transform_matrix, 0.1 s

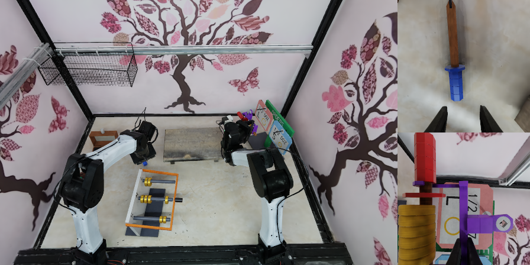R 516 -316 187, 70 -71 -3, 5 1 100, 8. L 415 191 64, 30 12 -95, 48 -87 4, 39. Camera -124 -51 889, 64 -2 -77, -2 -100 0
right matrix: 0.713 0.051 0.700 0.516 0.700 0.007 -0.714 -0.316 -0.042 0.999 -0.030 0.187; gripper: 0.008
left matrix: 0.823 0.485 0.297 0.415 0.472 -0.874 0.120 0.191 0.317 0.042 -0.947 0.064; gripper: 0.039

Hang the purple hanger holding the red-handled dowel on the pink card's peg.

right matrix: 0.742 0.007 0.670 0.516 0.670 -0.008 -0.742 -0.324 0.000 1.000 -0.011 0.196; gripper: 0.000
left matrix: 0.798 0.524 0.298 0.416 0.488 -0.852 0.189 0.203 0.353 -0.005 -0.936 0.057; gripper: 0.040
